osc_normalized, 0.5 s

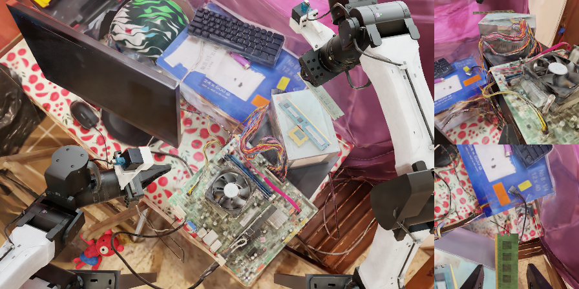R 441 -200 523, 24 15 -96, 55 -84 0, 41. L 236 98 482, 36 -88 -32, -92 -38 1, 0. Camera 55 -10 1207, 31 1 -95, 2 -100 0

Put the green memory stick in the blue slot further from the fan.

[0.063, 0.030, -0.078, 0.000, 0.000, 0.000, 0.11, 0.000, 0.000, 0.000, 0.000, 0.000, 0.000, 1.00]
